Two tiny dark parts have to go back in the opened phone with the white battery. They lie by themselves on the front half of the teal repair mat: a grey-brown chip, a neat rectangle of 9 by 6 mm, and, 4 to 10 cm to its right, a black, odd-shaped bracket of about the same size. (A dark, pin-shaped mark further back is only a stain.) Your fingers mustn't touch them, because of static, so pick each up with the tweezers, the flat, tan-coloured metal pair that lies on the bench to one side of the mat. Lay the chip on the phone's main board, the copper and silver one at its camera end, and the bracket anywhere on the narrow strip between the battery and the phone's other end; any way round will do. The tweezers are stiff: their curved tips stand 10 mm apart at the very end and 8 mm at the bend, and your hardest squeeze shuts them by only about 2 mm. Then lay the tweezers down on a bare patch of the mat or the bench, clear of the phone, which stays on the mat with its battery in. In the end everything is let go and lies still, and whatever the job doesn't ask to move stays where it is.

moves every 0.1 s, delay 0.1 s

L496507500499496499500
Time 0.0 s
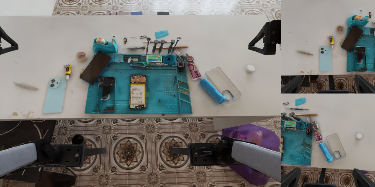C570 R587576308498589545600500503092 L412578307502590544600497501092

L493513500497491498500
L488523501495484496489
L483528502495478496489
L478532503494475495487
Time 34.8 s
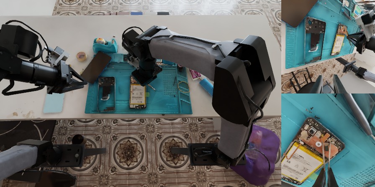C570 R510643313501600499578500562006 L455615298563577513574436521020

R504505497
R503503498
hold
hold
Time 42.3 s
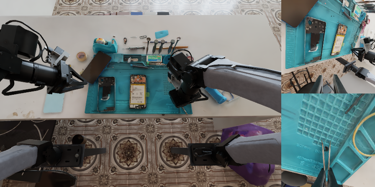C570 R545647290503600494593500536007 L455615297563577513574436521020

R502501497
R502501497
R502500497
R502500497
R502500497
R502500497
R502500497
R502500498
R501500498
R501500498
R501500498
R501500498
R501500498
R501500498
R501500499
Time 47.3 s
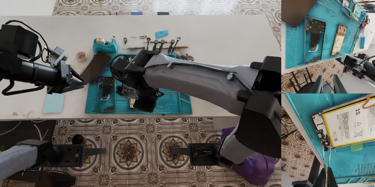C570 R512638285515599493531502595005 L455615297563577513574436521020

R477504508503491504496
R477502508503493505496
R478503509504495506496
R478503509504497507496
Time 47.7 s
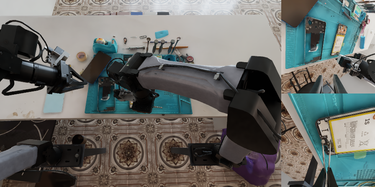C570 R511640285517598493525503597005 L455615297563577513574436521020

R478505509504497507496
R478505509505497507496
R479506509505498507496
R479506509505498507496
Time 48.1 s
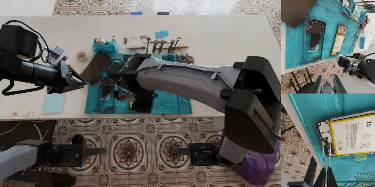C570 R510641285517598493523503597005 L455615297563577513574436521020

R481505508504498506496
R482505508504498506496
R482504507504498506496
R482504507504498506496
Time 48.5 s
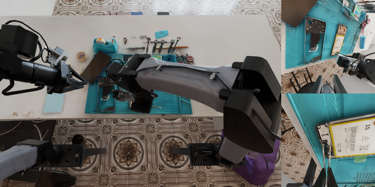C570 R510642285517598493523502597005 L455615297563577513574436521020

R483504507504498506496
R485503507503498505496
R488501506503499504496
R492500505502499503496
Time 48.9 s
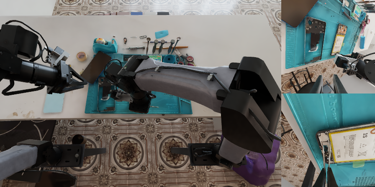C570 R507643286514599496522501598005 L455615297563577513574436521020

R494498503
R496497502
R498497501
R498497501
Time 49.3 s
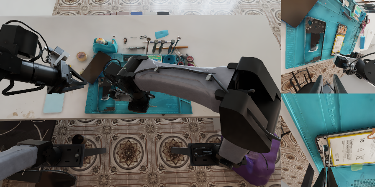C570 R506643286512599497521500598005 L455615297563577513574436521020

R498498501
R499498501
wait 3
R501501497
R501502494
R502503494
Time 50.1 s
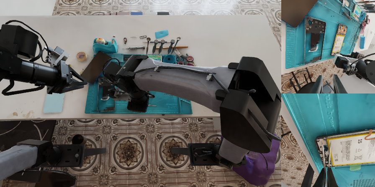C570 R505643287512599497521500598005 L455615297563577513574436521020

R502504495
R504505497
R505506497
R505506497499502499507
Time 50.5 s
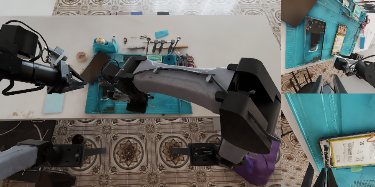C570 R504643286511599498520500598005 L455615297563577513574436521020

R506506496
R506506496
R506506496
R506506496
